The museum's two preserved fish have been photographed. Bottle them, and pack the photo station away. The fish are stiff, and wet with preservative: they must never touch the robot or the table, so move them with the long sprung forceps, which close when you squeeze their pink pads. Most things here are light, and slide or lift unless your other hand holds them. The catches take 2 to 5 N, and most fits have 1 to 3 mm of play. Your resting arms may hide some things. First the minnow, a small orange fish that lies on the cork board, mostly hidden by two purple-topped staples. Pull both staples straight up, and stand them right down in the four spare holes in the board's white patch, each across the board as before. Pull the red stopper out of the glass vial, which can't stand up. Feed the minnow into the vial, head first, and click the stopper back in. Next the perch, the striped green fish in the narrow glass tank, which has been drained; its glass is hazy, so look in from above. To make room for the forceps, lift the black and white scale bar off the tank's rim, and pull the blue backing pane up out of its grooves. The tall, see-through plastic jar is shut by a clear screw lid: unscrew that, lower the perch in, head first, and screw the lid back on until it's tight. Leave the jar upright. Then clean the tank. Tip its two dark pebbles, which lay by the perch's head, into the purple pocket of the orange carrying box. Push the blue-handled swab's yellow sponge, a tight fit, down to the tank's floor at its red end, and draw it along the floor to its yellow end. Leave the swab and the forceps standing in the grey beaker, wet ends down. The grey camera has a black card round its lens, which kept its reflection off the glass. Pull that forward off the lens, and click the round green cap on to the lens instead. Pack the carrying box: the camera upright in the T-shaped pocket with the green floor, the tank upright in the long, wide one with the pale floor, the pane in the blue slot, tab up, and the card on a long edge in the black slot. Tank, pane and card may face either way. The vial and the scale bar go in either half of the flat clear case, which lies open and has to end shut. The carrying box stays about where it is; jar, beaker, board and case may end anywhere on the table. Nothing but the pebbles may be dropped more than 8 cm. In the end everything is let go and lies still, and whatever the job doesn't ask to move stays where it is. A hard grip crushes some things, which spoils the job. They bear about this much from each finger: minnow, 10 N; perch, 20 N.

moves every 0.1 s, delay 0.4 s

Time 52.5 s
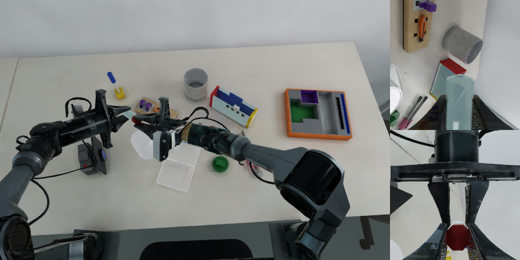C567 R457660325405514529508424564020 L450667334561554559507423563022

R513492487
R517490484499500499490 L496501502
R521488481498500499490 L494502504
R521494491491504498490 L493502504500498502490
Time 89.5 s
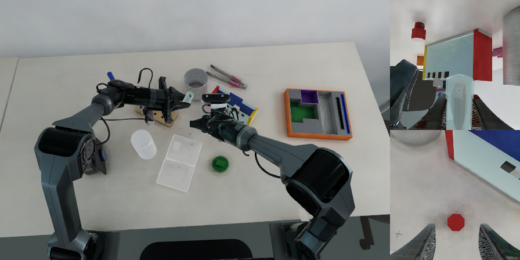C567 R515698341499588547600502499041 L492686354586548515483501598022

R499503499
hold
R498500500
R498500501
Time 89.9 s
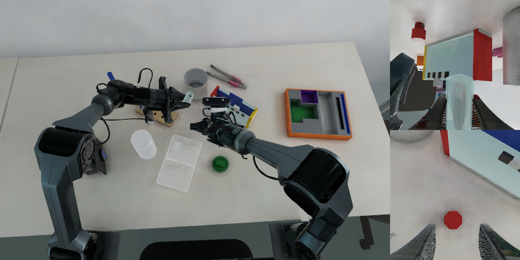C567 R515700339501587549600501496041 L492686354586548515483501598023

R497499501
R498500501
hold
hold
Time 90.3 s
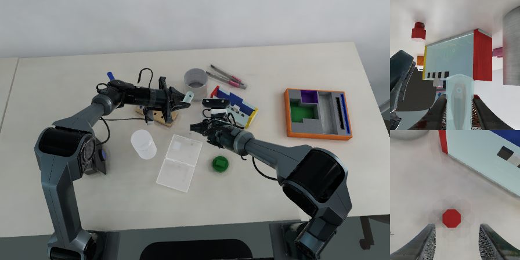C567 R516701339502587549600500496041 L492686354586548515483501598023

hold
hold
R498507504
R497512507501500500500
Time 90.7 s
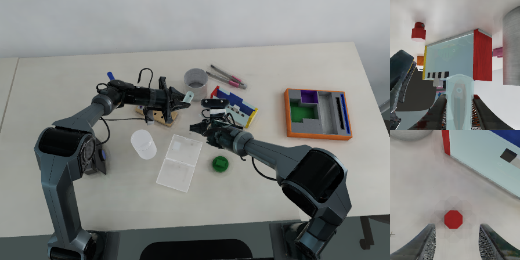C567 R515701339502587550600500497041 L492686354586548515483501598023

R497512508
R498509509
R499507508
R499507508
R500504507
